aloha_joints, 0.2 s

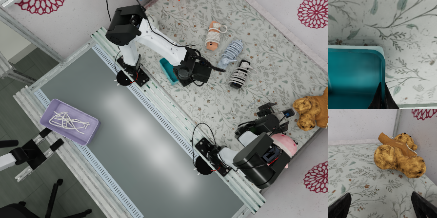R joints -1 89 12 60 16 2, 354 -353 88, 92 -29 -27, -29 -96 7, 92. L joints -60 92 56 -53 -9 -48, 155 82 45, 15 6 -99, -20 -98 -9, 3. Camera -120 -74 864, 11 13 -99, 74 -67 0
[-1.049, 1.611, 0.984, -0.924, -0.149, -0.845, 0.03, -0.017, 1.552, 0.213, 1.039, 0.287, 0.028, 1.00]

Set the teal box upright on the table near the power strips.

[-1.048, 1.623, 0.950, -0.841, -0.196, -0.854, 0.00, -0.017, 1.552, 0.213, 1.039, 0.287, 0.028, 1.00]
